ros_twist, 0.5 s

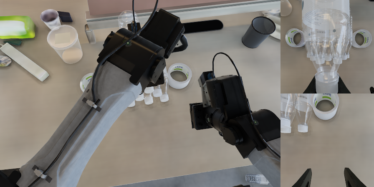R 268 -200 134, 46 -1 -89, 0 -100 1, 56. L 357 -21 236, 42 1 -91, 2 -100 0, 30. Camera 101 10 700, 40 -6 -91, -14 -99 0

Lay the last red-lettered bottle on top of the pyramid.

right_twist: {linear: {x: 0.000, y: 0.001, z: -0.001}, angular: {x: 0.00, y: 0.00, z: 0.01}}
right_gripper: {position: 0.056}
left_twist: {linear: {x: 0.007, y: 0.010, z: -0.017}, angular: {x: 0.01, y: 0.00, z: 0.02}}
left_gripper: {position: 0.015}
